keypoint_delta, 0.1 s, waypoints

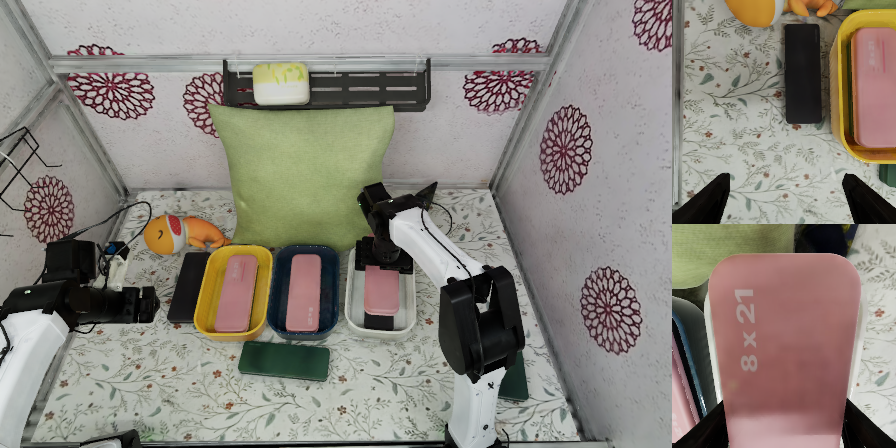R 105 752 495, 2 98 19, 100 -1 -8, 76. L -409 705 374, 2 89 46, 100 -2 -2, 86. Camera 878, 0 77 64, 100 0 0

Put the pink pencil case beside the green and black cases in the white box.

R503518499540500496457501503 L500499501503503498494501498
